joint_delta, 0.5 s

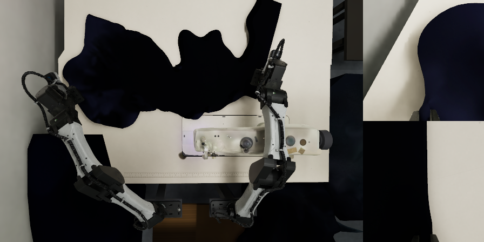R joints -9 140 118 -35 11 1, 587 -288 58, 49 -27 -83, -27 -95 15, 9. L joints 36 145 124 -32 5 8, 519 525 54, 53 28 -80, 45 -89 -1, 9. Camera 406 78 993, -2 -2 -100, -1 -100 2

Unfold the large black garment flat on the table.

R498547528522478494491 L500534507507495479491
